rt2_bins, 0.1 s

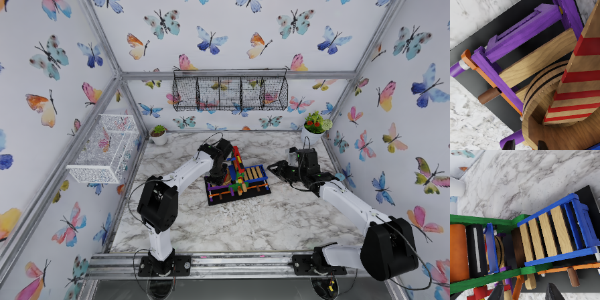R 344 -144 173, 56 58 -59, -6 -68 -73, 32. L 320 89 118, 13 -11 -99, 93 -32 16, 18. Camera -117 68 881, 63 0 -78, -1 -100 0

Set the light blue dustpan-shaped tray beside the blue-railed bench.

0 128 128 128 128 128 128 169 128 128 128 128 128 128 206
